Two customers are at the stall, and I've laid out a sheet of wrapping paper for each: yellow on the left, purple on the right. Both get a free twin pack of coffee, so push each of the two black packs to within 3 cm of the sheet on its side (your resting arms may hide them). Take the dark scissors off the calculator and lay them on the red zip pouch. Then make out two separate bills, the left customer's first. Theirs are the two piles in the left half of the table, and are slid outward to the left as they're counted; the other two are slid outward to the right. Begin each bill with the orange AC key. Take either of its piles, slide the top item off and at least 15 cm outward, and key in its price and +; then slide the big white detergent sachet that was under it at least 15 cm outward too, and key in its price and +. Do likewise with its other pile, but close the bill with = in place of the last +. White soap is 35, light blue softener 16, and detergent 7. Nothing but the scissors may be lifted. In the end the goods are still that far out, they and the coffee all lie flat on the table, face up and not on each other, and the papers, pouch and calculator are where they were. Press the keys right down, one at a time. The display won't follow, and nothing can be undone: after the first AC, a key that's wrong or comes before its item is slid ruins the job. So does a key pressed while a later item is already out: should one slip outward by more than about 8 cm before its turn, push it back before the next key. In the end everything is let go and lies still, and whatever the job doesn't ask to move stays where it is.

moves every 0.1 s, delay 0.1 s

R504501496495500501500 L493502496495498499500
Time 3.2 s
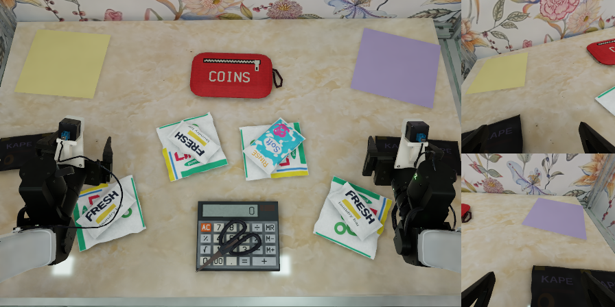C565 R582692349505532595600495497092 L425690351504533594598519490092

R508502491490501501500 L486503493490497498500
R513502486484501502500 L477503488484494496500
R516501485480502502500 L473501488481493495500
R516508482475501503500 L473505485478494493500
R514516477471500503500 L474513481474494492500
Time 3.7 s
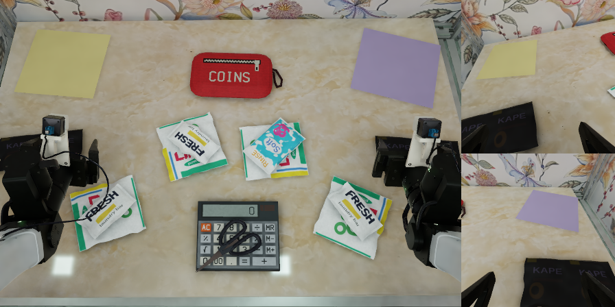C565 R587690346507543590600496494092 L416689348497545589599516496092

R514521472469500504500 L475518477472495491500
R513521470469500504500 L477517476472495491500
R512517470470500504500 L477514476472495492500
R512514470471499504500 L478513476473496492500
R512513471471499504500 L478516475472496492500
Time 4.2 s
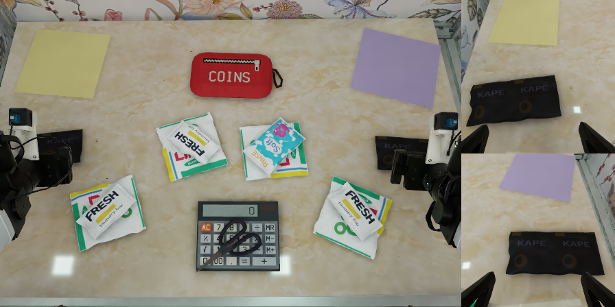C565 R594693340508569572600498491092 L403692343491569572600507505092

R512515471471499505500 L479518474472496492500
R505515475477499504500 L489514478479498493500
R503517477480499504500 L492514481482499494500
R501517480483499504500 L494514484485499495500
R504515484485500503500 L491513488486499495500
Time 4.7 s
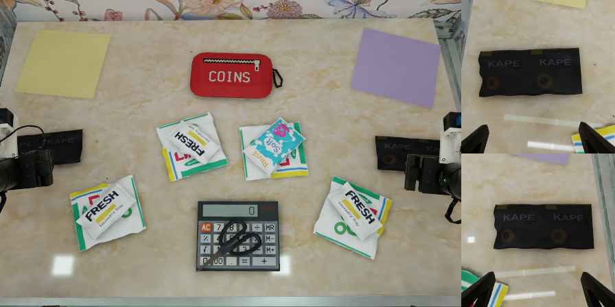C565 R599696333505586551600499491092 L395697337493586550599502511092

R504510489489500502500 L493508491490499497500
R502508492493499501500 L496507494494500498500
R502507495496499500500 L499506496497501499500
R501508496 L499508498
R501510497 L499509499
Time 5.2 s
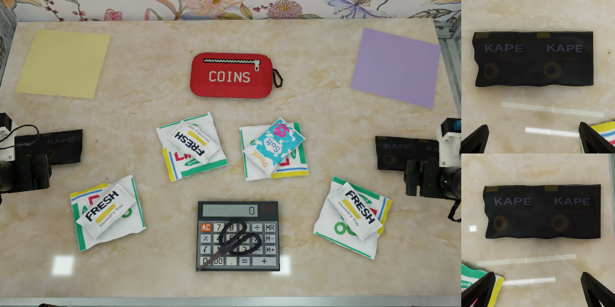C565 R600700331503590543600501491092 L393701334495591541599500513092

R501512497 L499511499
R501514496 L499512499
R501511496 L499510499
R501507496 L499506499
R501505497 L499503500
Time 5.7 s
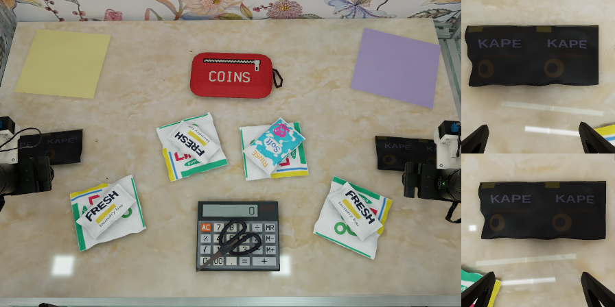C565 R600703331503591542600501491092 L393704334495591540599499512092

R501505496 L499503499
R501505495 L499503499
R500505495 L499503499
R500505495 L499502499
R500503496 L500502499
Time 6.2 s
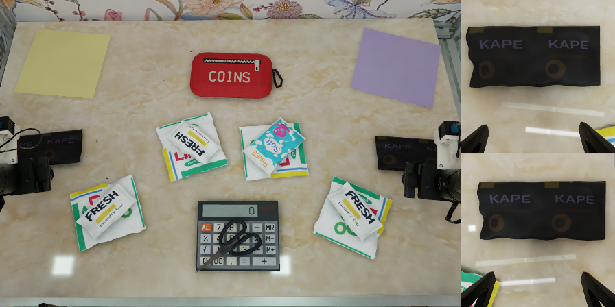C565 R600703331503591542600500491092 L393704334495591541599500512092

R500502497
hold
hold
hold
R502504506494500501500 L500503508495500499500
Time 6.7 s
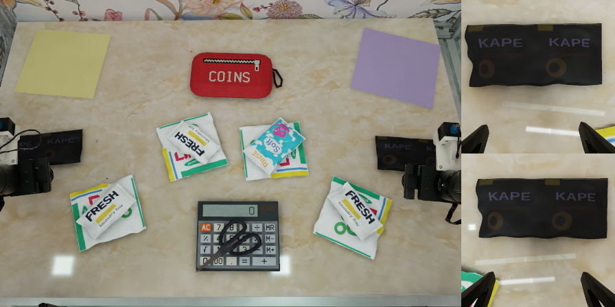C565 R600704330503591542600500491092 L393704334495591540599500512092

R504507514490500501500 L499506515490500499500
R507507525486500501500 L497508524485500498500
R509504531485500501500 L497506527483499499500
R507504531483500501500 L498507524480498499500
R504506527481500501500 L499509519478498498500
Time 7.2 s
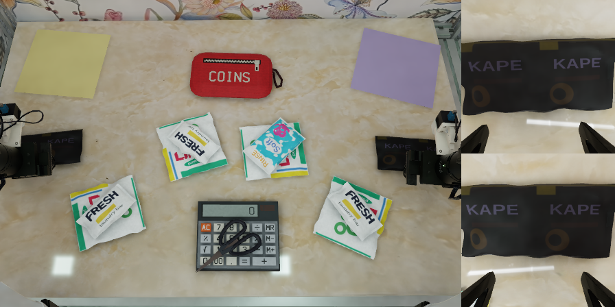C565 R604708338502596527600501491092 L391708343498596529599499510092

R497513516485500501500 L501514510482498499500
R492517508490500501500 L502518502487497499500
R488521502494501501500 L503522497491498500500
R487526504496502501500 L503528500493499500500
R484525510496503501500 L502527507493501500500
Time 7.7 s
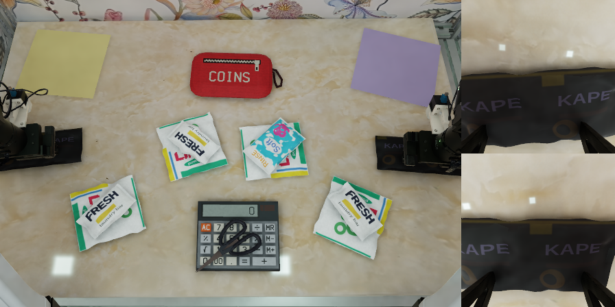C565 R605711346502599516600499491092 L390712351499598518599499510092

R481524514496504502500 L501526512493502500500
R475523522496506503500 L500526520493505500500
R470524528496508504500 L500526524493507500500
R466524531497509504500 L500527526492510500500
R464525530496510504500 L501528526491511500500
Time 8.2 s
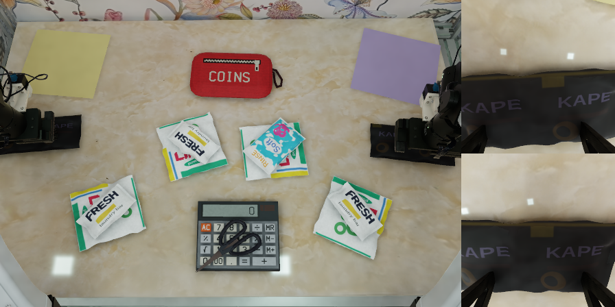C565 R602711354506599516599497485092 L387712362499598520600500507092

R464526527495510505500 L503529519491510500500
R464526526495510505500 L505529511490508499500
R467527520495509505500 L507517501492506500500
R469527514494508505500 L506505498495504500500
R475515507497506505500 L506491496498503501500
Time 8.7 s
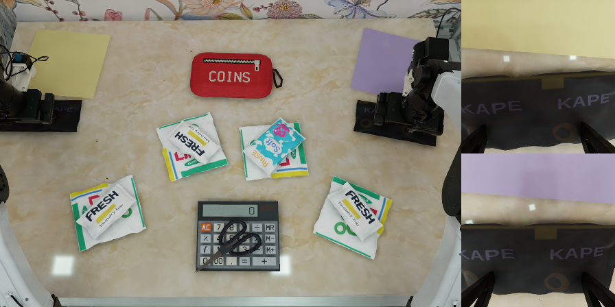C565 R594711368508598518597497475092 L385712374499598521600502498092

R480502505500504505500 L505477499502502502500
R483488504503502504500 L513466494503504501500
R485474506507500504500 L520456490505507500500
R483463500502500504500 L526447487507509500500
R482451494497500503500 L530443487508510499500
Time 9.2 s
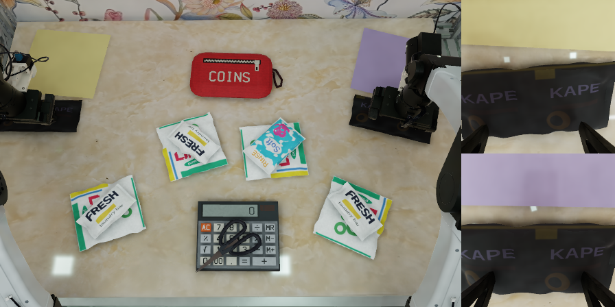C565 R592711370507598518596498471092 L387707372499597522600502495092

R486455496497501502500 L534450485508510498500
R489465497 L538460481507510497500
R491482494 L543474477506510496500
R492487494 L544481479507510496500
R493486499 L544484482509510497500
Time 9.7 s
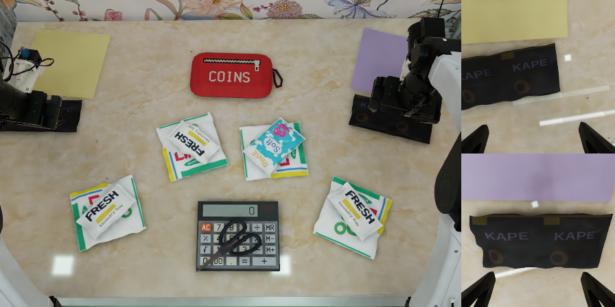C565 R590702370506599514596499471092 L399695363505596528599500483092

R493486502 L543484485511509497500
R494486504503500501500 L542483486512509497500
R495487504504500500500 L542482487512509497500
R498489503503500500500 L542482487512509497500
R500494502 L542484486512508496500
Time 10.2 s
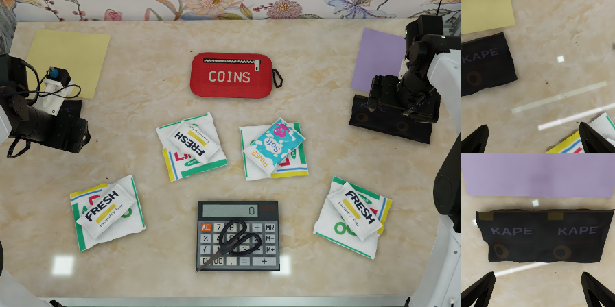C565 R588700369505599514596499471092 L415695353512594533596498471092

L542485486511508496500
R501503500 L542486485511507496500
R501503500 L542486486511507495500
R501503500 L542486485511507495500
R501503500 L541486485511506495500
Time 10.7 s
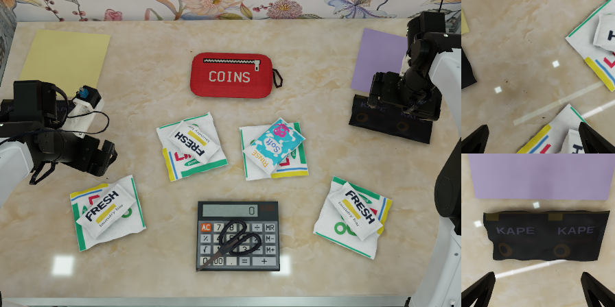C565 R588698370505599516596500471092 L430694344519590539591498459092

R501503500 L542486485511506495500
R501503500 L542487484510506495500
R501503500 L541487484510506494500
R501503500 L540488484510506494500
R501503500 L540488484510505495500
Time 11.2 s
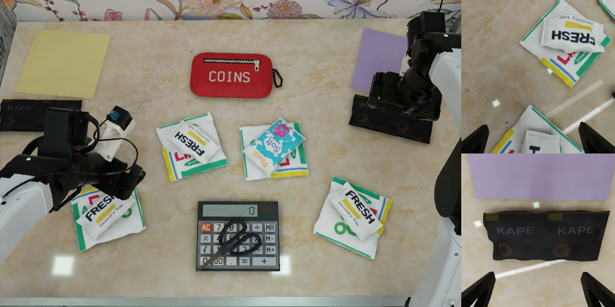C565 R588698370505599516596500471092 L447693335528585544586498448092

R501503500 L540488484510505495500
R500503499 L539488485510504495500
R500503499 L537489486510504495500
R500503499 L536489486510503495500
R500503499 L536488486510503495500
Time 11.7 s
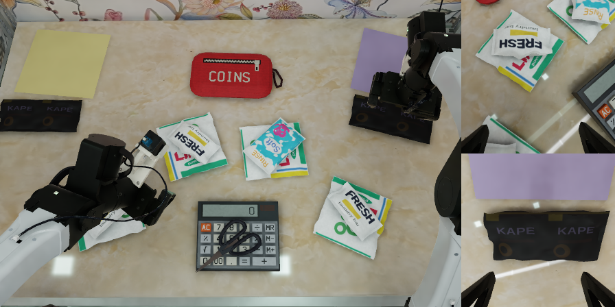C565 R588698370505599516596500471092 L463693325538581546578499438092

R500503499 L537487486510503495500
R500503499 L537487487511502495500
R500503499 L537488487511502495500
R500503499 L536488487510502494500
R500503499 L536486488510502493500
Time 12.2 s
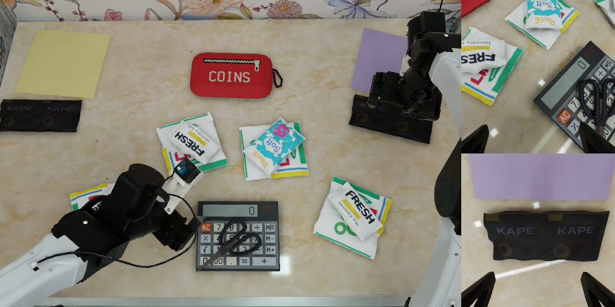C565 R588698370505599516596500471092 L479694315546576546570501428092

R500502499 L537486489511502493500
L538487487510502493500
L538490487510502494500
L536491488509501494500
L526491495507499494500
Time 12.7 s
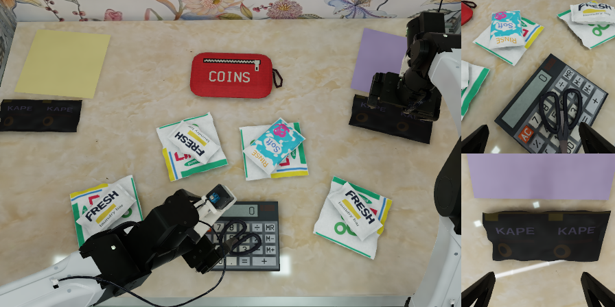C565 R588699370505599516596500471092 L494693306554570547561505421092

L520496498507498494500
L517499500506498494500
L516503498506499495500
L516500498505500495500
L512498502505498494500
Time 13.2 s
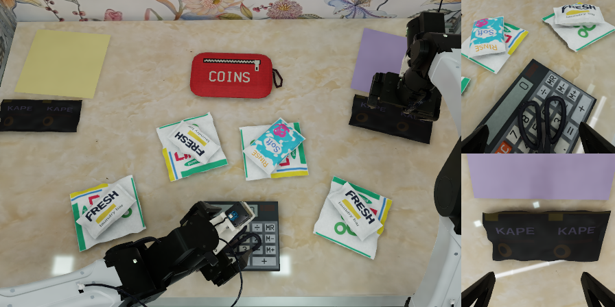C565 R588699370505599516596500471092 L501697302557567547558508419092

L508497504504497494500
L505499504503497495500
L505499503503497496500
L505499503503497496500
L505500503502497496500
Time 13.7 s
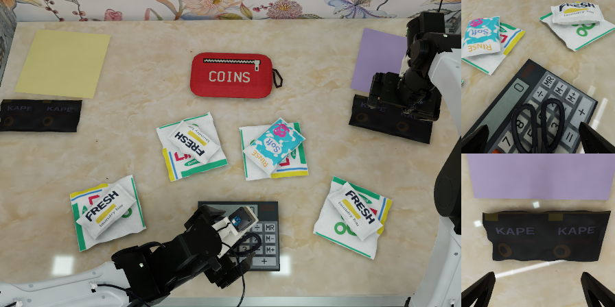C565 R588699370505599516596500471092 L502700302558565548558509419092

L504499503502497496500
L504496503502498496500
L504494503502498496500
L504493503502498497500
L503493502502498497500
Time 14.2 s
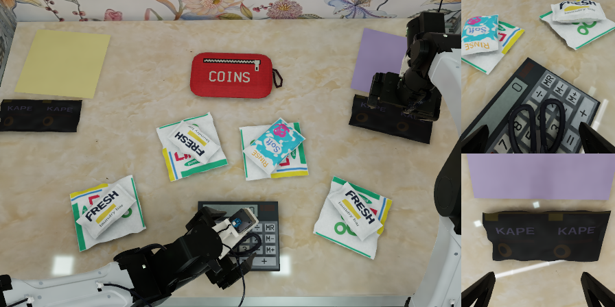C565 R588699370505599516596500471092 L503701302559565549558508419092

L503494502502498497500
L503494503502498497500
L502495502502498498500
L501496501
L501498501
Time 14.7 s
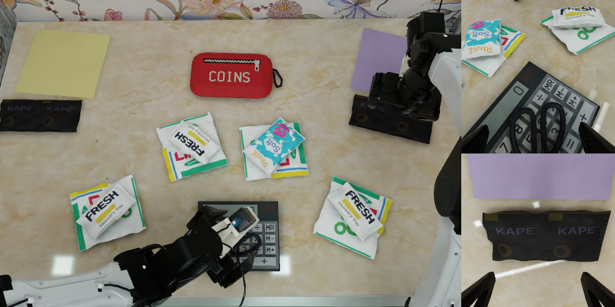C565 R588699370505599516596500471092 L503700303559563550559508420092

L500498501
hold
hold
hold
L501506500
L502512500500499499500
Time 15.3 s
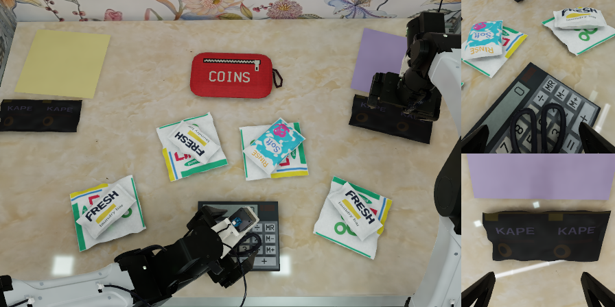C565 R588699370505599516596500471092 L503700303559562551560509420092

L503517500
L502515500
L502510501
L503506501
L502508501
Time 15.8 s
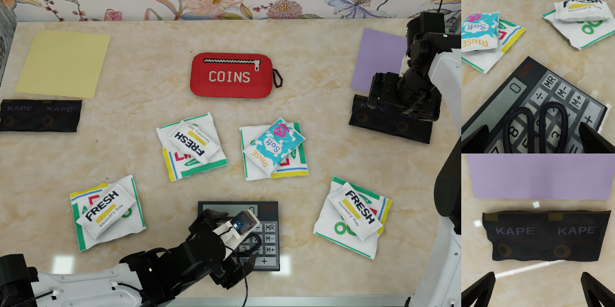C565 R588699370505599515596500471092 L504705303559562552561508421092

L501510500
L500511500
L500509500500499500500
L500507500
L500503500
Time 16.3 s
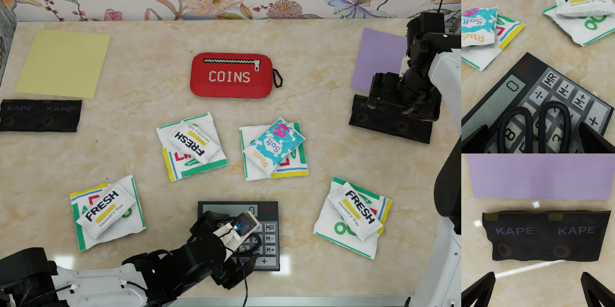C565 R588699370505599515596500471092 L504708303559562552561508421092

L500502499500500500495
L499503499499500501495
L499504499499500501492
L499504499499500501492
L499503499499500501492
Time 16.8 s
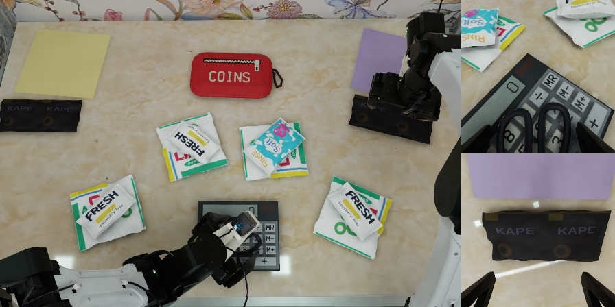C565 R588699370505599515596500471092 L504708303559562552562508422084

L500502499500500501492
L500501499500500500492
L500501500500500500492
L499501500500500500495
L499501500500500500495
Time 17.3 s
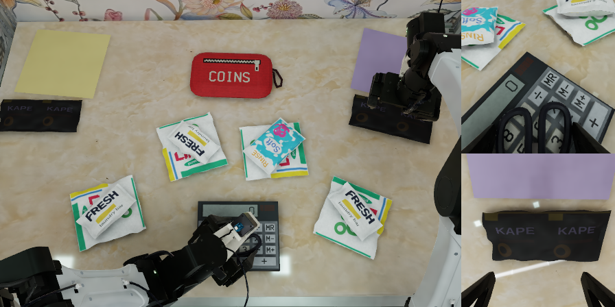C565 R588699370505599515596500471092 L504709303559562552562508422076

L499501500500500501506
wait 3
L502488501501500497500
L504475502503501493500
L506461503505501490500
L509449504507501487500
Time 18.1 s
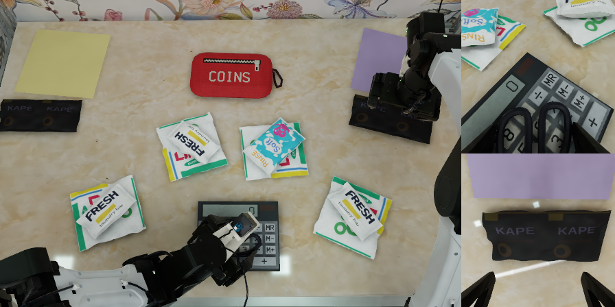C565 R588699370505599515596500471092 L504707303559561553562508422076

L509445505505501489500
L506447507503501494500
L505454518502501497500
L503460529502501499500
L500475537
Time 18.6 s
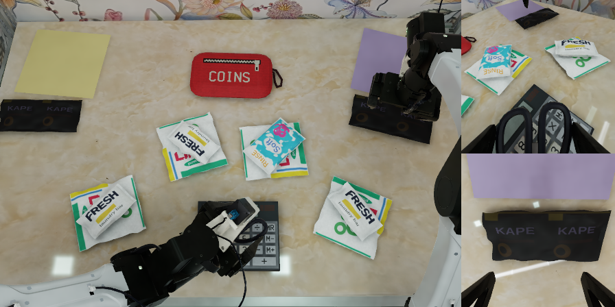C565 R588699370505599515596500471092 L506690307564552557564506423076

L501485539500504502500
L504491539500505502500
L506492539500506502500
L507489539501507501500
L507486540501507500500
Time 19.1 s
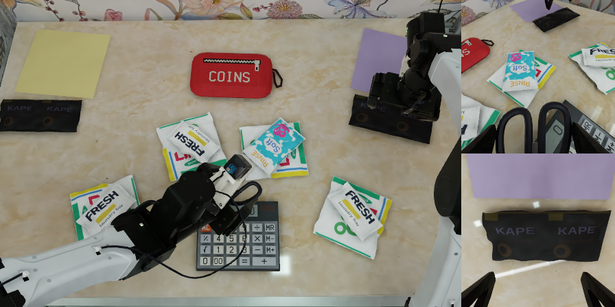C565 R588699370505599515596500471092 L504688325560556558566507425076

L508485541502507499500
L507487540502506499500
L507488540501506499500
L506488541501506499500
L506487542501506499500
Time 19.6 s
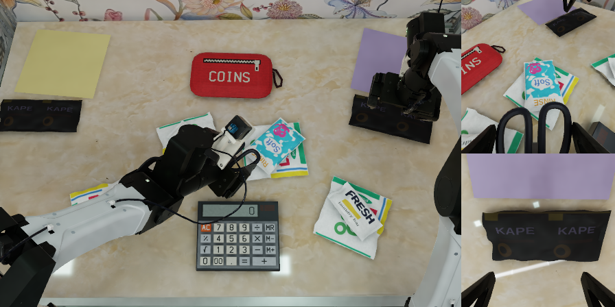C565 R588699370505599515596500471092 L504688342559558556565507424076

L506487542501506499500
L506488541500506499500
L505489541500506499500
L504490541500506500500
L503490541500505500500
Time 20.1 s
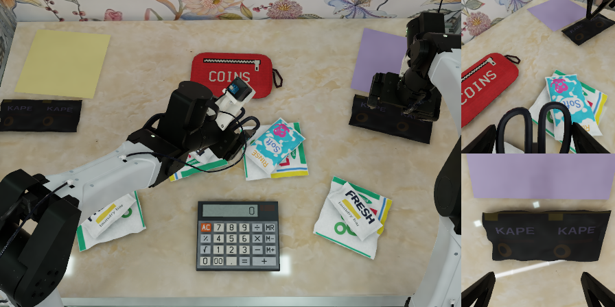C565 R588699370505599515596500471092 L504688360559559555565506424076

L503490540499505500500
L503491540499505499500
L502491540499505499500
L502492540499505499500
L502493539498505500500
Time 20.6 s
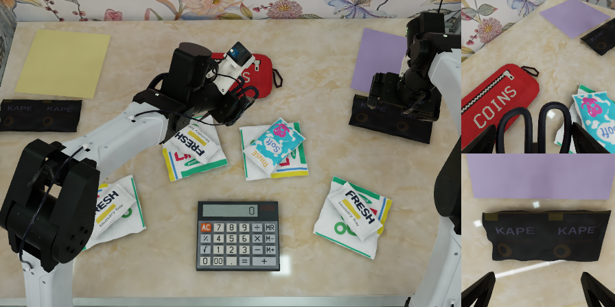C565 R588699370505599515596500471092 L504687379559560554564506424076

L502493539498505500500
L501494539498505500500
L500495538497505500500
L499504534497505500500
L499513530497505500500
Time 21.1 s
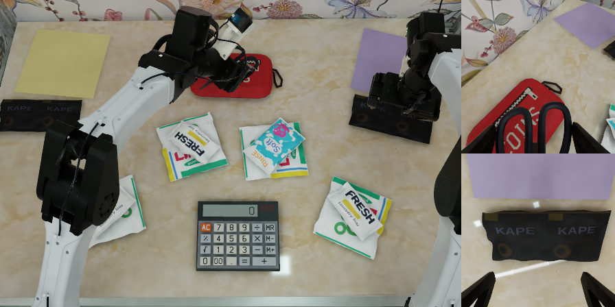C565 R588699370505599515596500471092 L504686398559561553564506423076

L499527517496505500500
L500535507497505500500
L501526499497505499500
L503519498498504498500
L503514500500504498500
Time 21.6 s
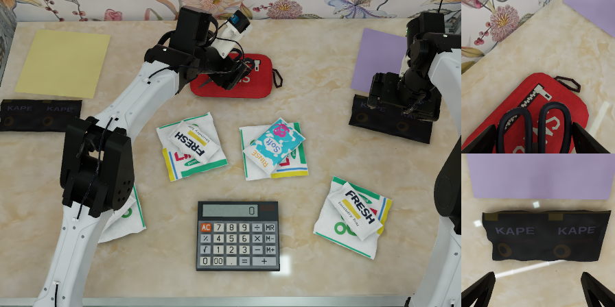C565 R588699370505599515596500471092 L503698403558565549563503422076

L502513501500504498500
L502515500499504498500
L502514500499503498500
L502510501500503498500
L502506501501503498500
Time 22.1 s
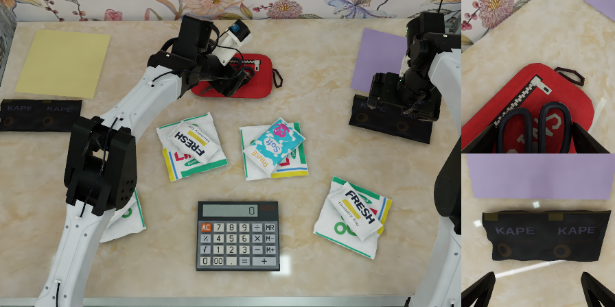C565 R588699370505599515596500471092 L503705403557568546563501422076

L502506502501503498500
L502506501501503498500
L502507501500503498500
L502507501500503498500
L502504502501503498500
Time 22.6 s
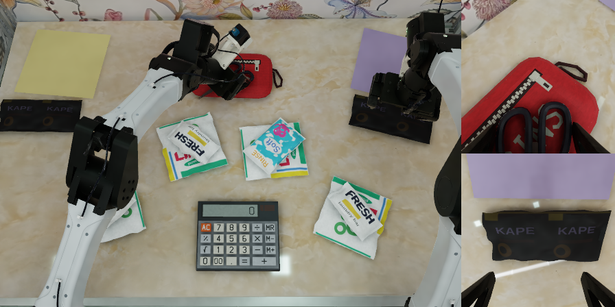C565 R588699370505599515596500471092 L503709402557569545563500422076

L502500502501503498500
L502500502501503498500
L502500502501503498500
L502500502501503498500
L502500502501503498500
L502500501501503498500
hold
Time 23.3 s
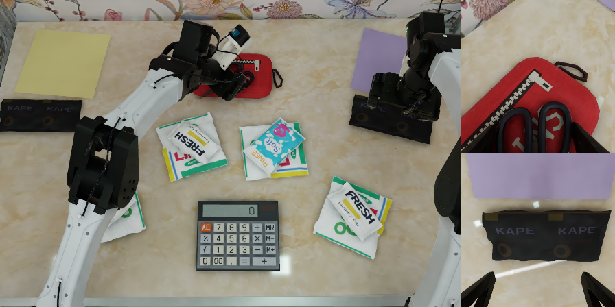C565 R588699370505599515596500471092 L503709402558568545562499421076

hold
hold
hold
L500500501500500500516
L500500501500499500516
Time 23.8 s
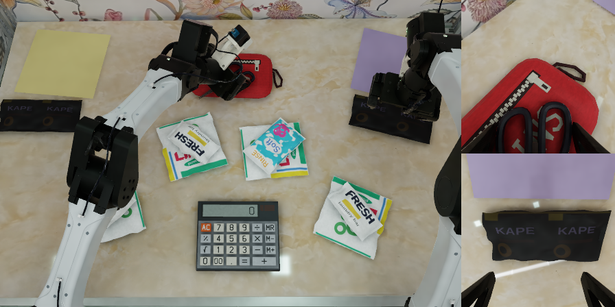C565 R588699370505599515596500471092 L503709403559567544560499420079

L500500500500499500511
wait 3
L499490501501499500500
L500480502503499499500
L500465502505499498500
L501451503507499497500
L501442504509499497500
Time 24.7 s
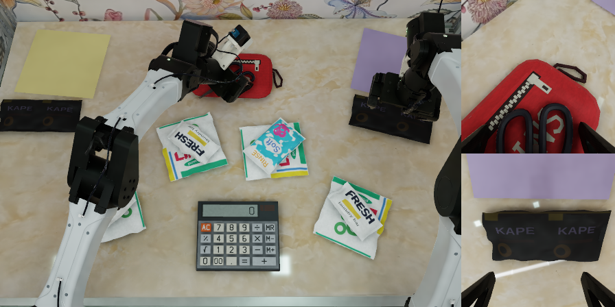C565 R588699370505599515596500471092 L504709403560567544560500420091

R494492497501497501460 L494443492505494497495
R489484494502494501460 L486451478500488497495
R478481487504490501460 L481461468496484498492
R467475483507486502460 L480464470496481498492
R458474482510483502460 L482467471497480497492
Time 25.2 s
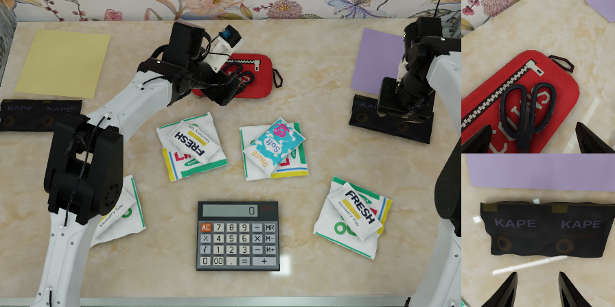C565 R585699366504599513597500474034 L498702394555570546568495427083

R456476486512483503476 L482470469496479498492
R458482488512484503494 L481472468495479498492
R459487489512484503500 L480471470495478498492
R459488489512484503500 L479473469495478498492
R458487489512484503500 L478475467494478498492
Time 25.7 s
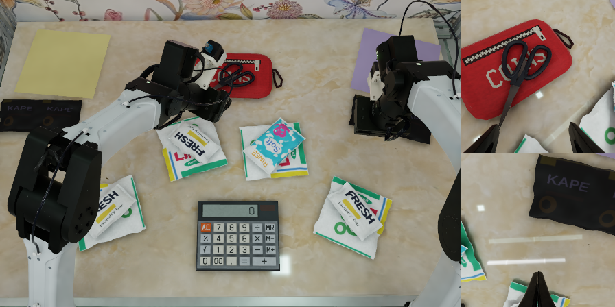C565 R569697355497598518600504494000 L490700379543576549583488445069

R458485490513484503500 L477479465493478499492
R458485489513484503500 L476481463492478499492
R458486488513484504500 L475484461490478500492
R458486488512485504500 L474486459489478500492
R457486489512485504500 L473488458489478500492
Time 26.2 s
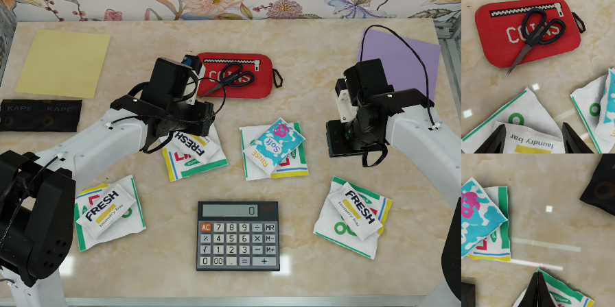C565 R553696346490596524599507514000 L482697366532581548593482468055

R457486489512485504500 L472490455488478501492
R457487487512485505500 L472491455488478501493
R457487486512485505500 L472491455488478501500
R457487486512485505500 L471492454488478501500
R456486487512485505500 L470493453488478502500
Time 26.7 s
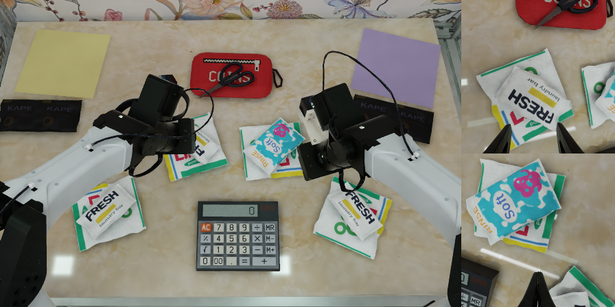C565 R538696337482594529594508533000 L473695351522588542598479495045

R456486487512485505500 L470494452487478502500
R456487487511485505500 L470495451487478503500
R457487487511485505500 L470495451487478503500
R457487487511486506500 L469496450486478503500
R457487486512486506500 L468496449486478503500
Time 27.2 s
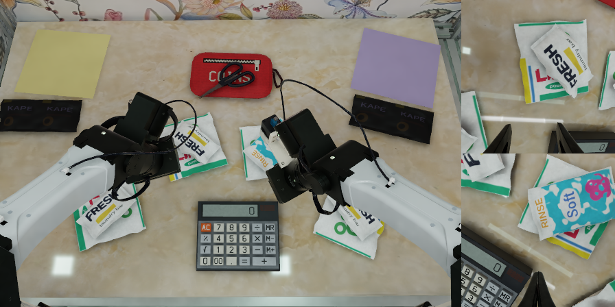C565 R521696328473592530585508552000 L464695336513594533595479522045

R456486486512486506500 L468497448486478503500
R456485486512485506500 L467497448486478503500
R456485487512486506500 L467497448485479503500
R457486487512486506500 L466498448485479503500
R457488486511486506500 L466499447484478503500
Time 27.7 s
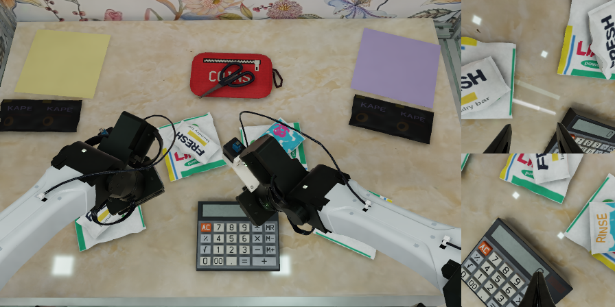C565 R505696319463588530573507568000 L456694320506598521587484546045

R457491486511486505500 L468505447484478503500
R457493486510487505500 L471509448484479502500
R468495493508491504500 L478508460487485502500
R470495496508492504500 L483509468489487502500
R471493498509492505500 L487509476491489502500
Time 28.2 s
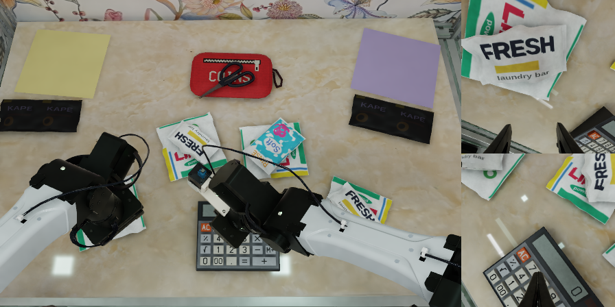C565 R492696311455585528560505580000 L447697306502600507575494566045

R469494496509491505500 L488511477492490502500
R473492499508493505500 L490508481493492502500
R481495504506496504500 L495504491496495501500
R487497507505498503500 L498501498497497501500
R489498507504499502500 L499501501497498501500
